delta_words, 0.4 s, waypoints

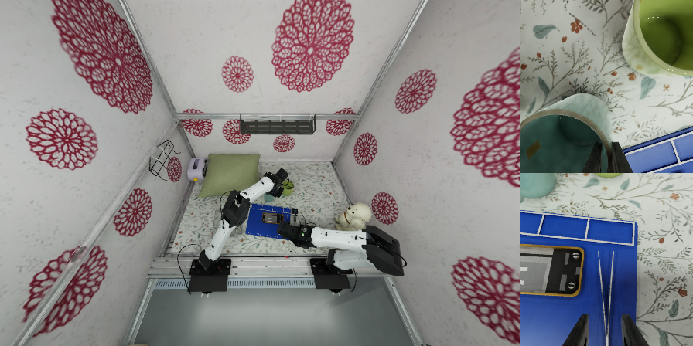R 187 819 325, 4 74 67, 100 -2 -3, 28. L 103 809 530, 12 94 31, 87 5 -50, 11. Camera 887, 1 75 66, 100 -1 0

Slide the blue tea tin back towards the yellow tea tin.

R right 0 tipaway 0 open 1 L down 1 near 1 tipaway 0 close 11
